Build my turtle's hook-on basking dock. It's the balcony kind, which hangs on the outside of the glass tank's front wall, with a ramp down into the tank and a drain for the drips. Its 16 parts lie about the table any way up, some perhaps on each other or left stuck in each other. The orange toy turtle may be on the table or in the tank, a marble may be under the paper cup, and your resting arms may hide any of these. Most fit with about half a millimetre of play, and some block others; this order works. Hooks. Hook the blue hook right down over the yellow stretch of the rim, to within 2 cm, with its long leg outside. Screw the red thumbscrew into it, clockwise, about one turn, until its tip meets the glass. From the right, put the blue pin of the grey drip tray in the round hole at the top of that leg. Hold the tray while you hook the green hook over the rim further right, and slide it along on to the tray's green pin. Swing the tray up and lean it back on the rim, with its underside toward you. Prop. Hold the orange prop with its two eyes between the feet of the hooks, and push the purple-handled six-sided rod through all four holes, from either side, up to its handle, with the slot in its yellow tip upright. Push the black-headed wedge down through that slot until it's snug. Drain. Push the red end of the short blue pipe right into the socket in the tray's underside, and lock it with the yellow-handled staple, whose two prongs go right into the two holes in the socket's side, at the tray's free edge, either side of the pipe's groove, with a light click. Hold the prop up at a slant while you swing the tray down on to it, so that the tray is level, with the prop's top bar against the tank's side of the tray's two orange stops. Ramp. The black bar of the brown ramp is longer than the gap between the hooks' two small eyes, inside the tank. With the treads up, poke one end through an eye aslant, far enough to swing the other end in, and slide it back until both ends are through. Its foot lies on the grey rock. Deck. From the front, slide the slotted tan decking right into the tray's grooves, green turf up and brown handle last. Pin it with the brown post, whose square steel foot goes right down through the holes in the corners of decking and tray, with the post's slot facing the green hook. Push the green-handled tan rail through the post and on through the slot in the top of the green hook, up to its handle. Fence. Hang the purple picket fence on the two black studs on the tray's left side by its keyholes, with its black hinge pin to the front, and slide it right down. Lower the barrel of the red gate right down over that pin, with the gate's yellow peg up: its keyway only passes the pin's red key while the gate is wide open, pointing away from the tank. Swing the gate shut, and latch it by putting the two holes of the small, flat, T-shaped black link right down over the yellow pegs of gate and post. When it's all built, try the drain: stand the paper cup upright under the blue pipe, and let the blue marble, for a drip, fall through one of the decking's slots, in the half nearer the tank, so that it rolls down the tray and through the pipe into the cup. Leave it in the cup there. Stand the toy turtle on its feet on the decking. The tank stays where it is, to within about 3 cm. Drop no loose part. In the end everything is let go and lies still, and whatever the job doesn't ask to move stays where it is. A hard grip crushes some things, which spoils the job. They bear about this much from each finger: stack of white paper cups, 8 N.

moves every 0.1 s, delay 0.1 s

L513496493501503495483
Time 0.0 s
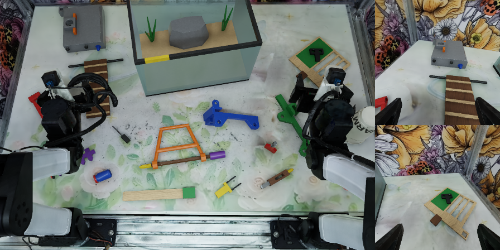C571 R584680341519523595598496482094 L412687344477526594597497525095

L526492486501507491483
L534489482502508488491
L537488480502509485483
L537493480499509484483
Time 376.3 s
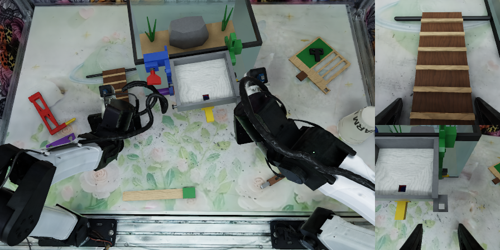C571 R529659310488571569598500518045 L442710330485570570598503518093

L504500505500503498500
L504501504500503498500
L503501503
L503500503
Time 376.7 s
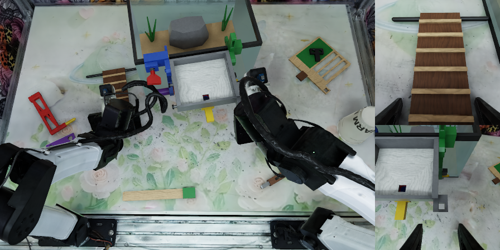C571 R529659310488571569598500518045 L442710331487570571599501517093

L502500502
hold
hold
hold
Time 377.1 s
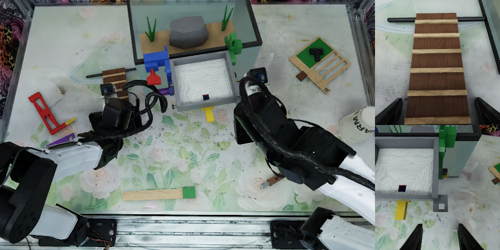C571 R529659310488571569598500518045 L443710331488570571599501515093

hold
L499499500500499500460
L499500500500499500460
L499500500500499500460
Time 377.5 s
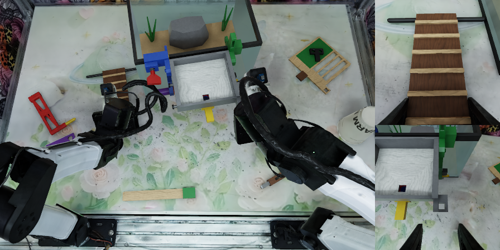C571 R529659310488571569598500518045 L443710331488570571599501516072

L500500499500499500460
L500500499500499500460
L500500499500499501460
L499490499
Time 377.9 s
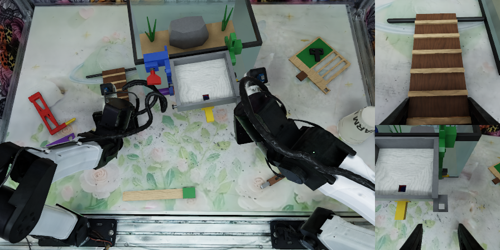C571 R529659310488571569598500518045 L443710331488570571599501516072

L499481499
L498466499
L499453499
L499462500
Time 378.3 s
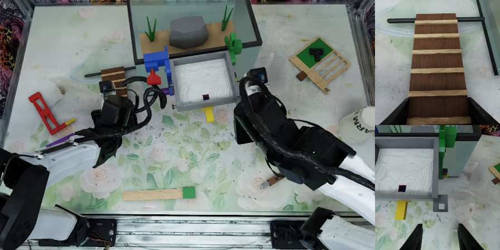C571 R529659310488571569598500518045 L443703331488570570599501516072

L498479498
L497496495
L498499496
L500496499
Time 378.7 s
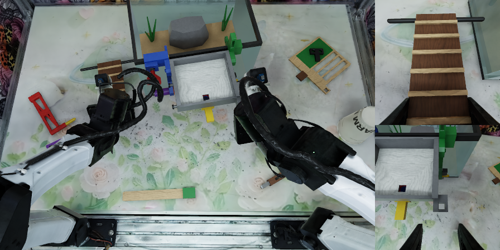C571 R529659310488571569598500518045 L442699331487571569599502516072

L500495500
L500494502
L500494502
L500496502
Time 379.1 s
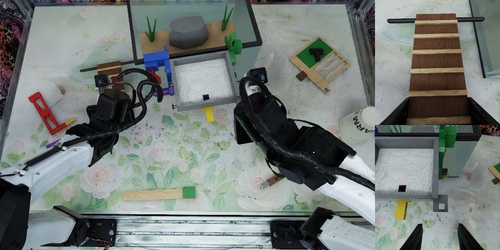C571 R529659310488571569598500518045 L442698331487571570599502516072

L500498501
hold
hold
hold
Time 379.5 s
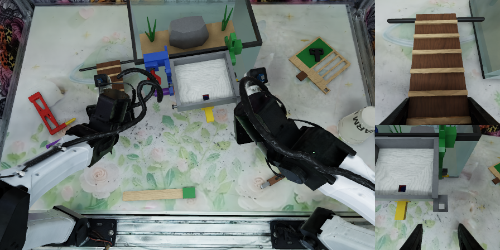C571 R529659310488571569598500518045 L442698331487570570599502517072

hold
hold
hold
hold
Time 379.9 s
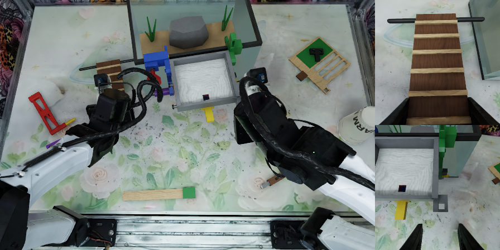C571 R529659310488571569598500518045 L442698331487570571599501517072

hold
hold
L488495491
L477490483
L468486475498501500490
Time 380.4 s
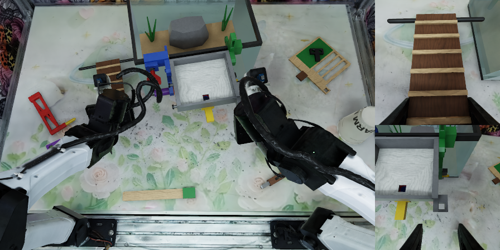C571 R529659310488571569598500518045 L440695330487568572598500518072

L476494479496502500490
L479499477493504501490
L479503473491506502490
L472501469492506502490
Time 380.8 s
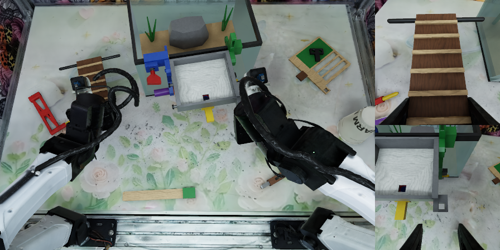C571 R529659310488571569598500518045 L430689325485566574598499520072

L474496466492509502490
L480496465491513502490
L494500467488519503490
L506503469486523503490
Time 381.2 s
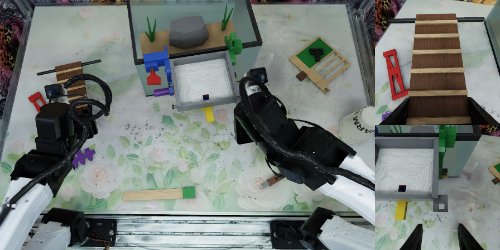C571 R529659310488571569598500518045 L419682317485565575598501518072

L520505473484528503490
L526500476485530502490
L529494479488532502490
L529492479490532501490
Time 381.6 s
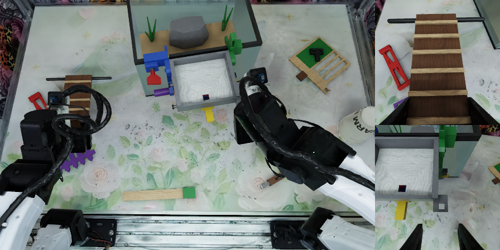C571 R529659310488571569598500518045 L423682310498573568600507495072

L529493479491532500490
L530492478491532499490
L531491478492532499490
L531490477493532498490
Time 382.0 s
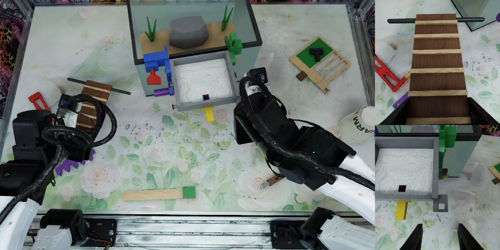C571 R529659310488571569598500518045 L428679304513578561594509468072

L531490477494532497490
L532490476494533496490
L532489475495533495490
L533487475496533494490
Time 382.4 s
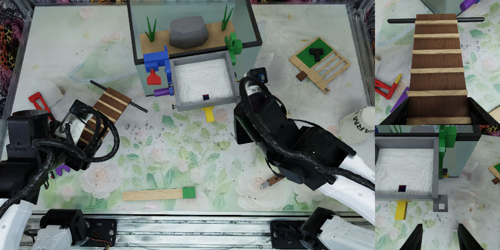C571 R529659310488571569598500518045 L434675299527580553582510444072

R495494496498493499513 L533487474497532492490
R491488492496486499513 L534487474497532491490
R487483488494480499519 L534486473498532490490
R486483485493476498513 L535484472499532490490
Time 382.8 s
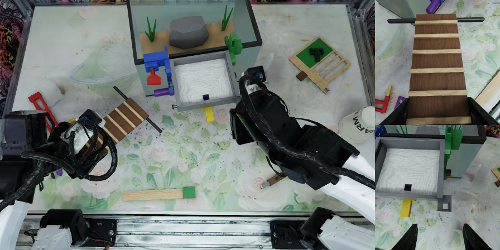C571 R527655310481572567596501527063 L440673293541580544565508424072

R485487482493474497520 L535483472500532488490
R485489480493472497513 L536482471500532487490
R485490479493471497513 L536482470500532486490
R485489479494471498507 L537481469501532485490
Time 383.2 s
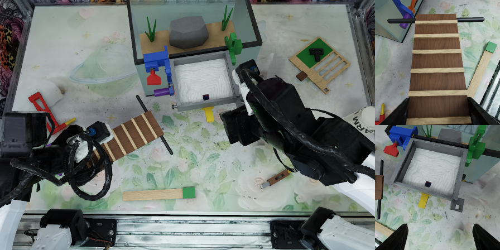C571 R522648306466574557587502549085 L447669288554578533543508410072

R484488479496471500500 L538480470502530483490
R483489478497471501500 L539479471502528482490
R483493478498471502500 L544481478501524482490
R483496479499471503500 L549483485501521483490
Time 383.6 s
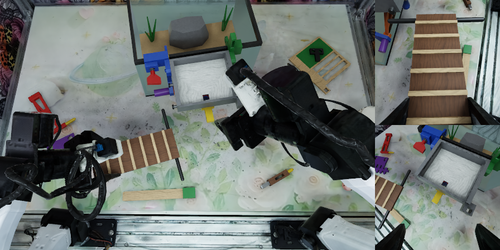C571 R518643302452574546572504569089 L455667282566572520519510402072

R484502480500472503500 L553488495500515485490
R485506482500474504500 L552493504498509487490
R486508483500478504500 L546497509496504490490
R486513485501479504500 L543500516495500492490
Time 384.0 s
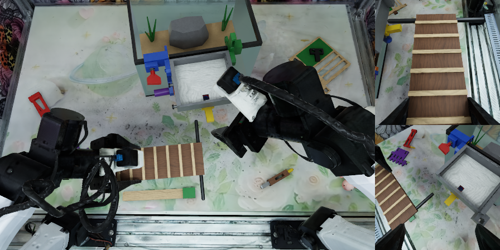C571 R514643299441573534555505584089 L470665280575565511504513401072

R487514485502480505500 L543503518496498494490
R487514486502481506500 L545504519496498495490
R490508489502485506500 L533503515497498496490
R488507488504483508500 L519498510498498495490
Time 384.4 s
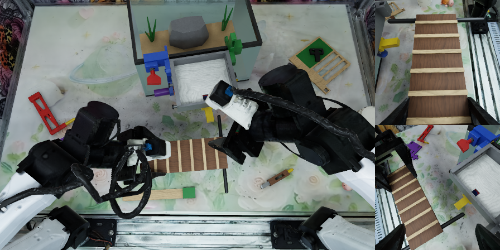C571 R511649296435572525541506591089 L483668284575565509504509400072

R486510486505480510500 L509494505499499495490
R485517483506476511500 L505496501498501496490
R483518482507475512500 L504498498497502497490
R486508486506480510500 L504499496497502497490
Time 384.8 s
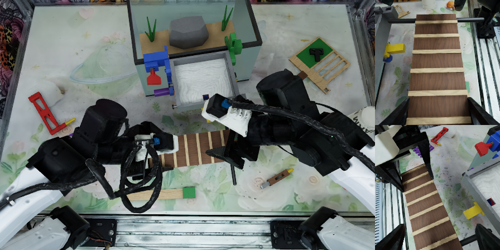C571 R508655293427566515524504597089 L484667287577563512507511401072

R487504487507482511500 L503499496497503498490
R487502488507483512500 L503500496497503498490
R489509487505483510500 L502500496497502499490
R492506488503487508500 L501500497
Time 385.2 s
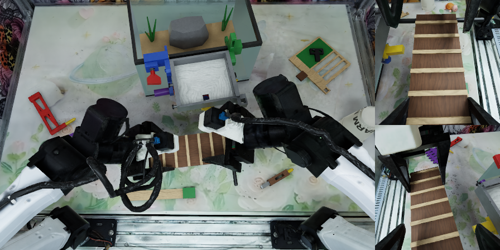C571 R505658291420560508509499600089 L485667286578562510506508401072

R493503490503488508500 L500499498
R494505491502490507500
R494509490502490506500
R494510490501490506500
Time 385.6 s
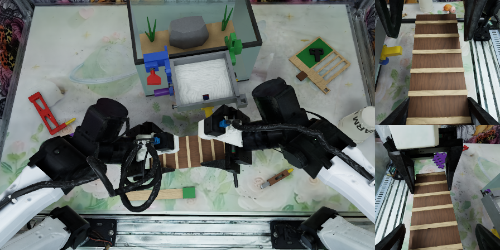C571 R503659290417555504501495600089 L485667286578562509505508400072

R494510490501490506500
R494509490501490506500
R496507491500492504500
R498504492499494503500
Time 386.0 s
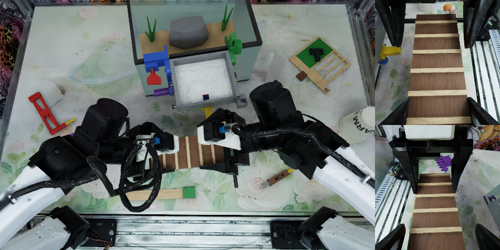C571 R501661289414552500495491599089 L485667285578562509505507400072

R499504493498495502500
R500504493497496502500
R500505493497497502500
R500504493497497501500 L500498501
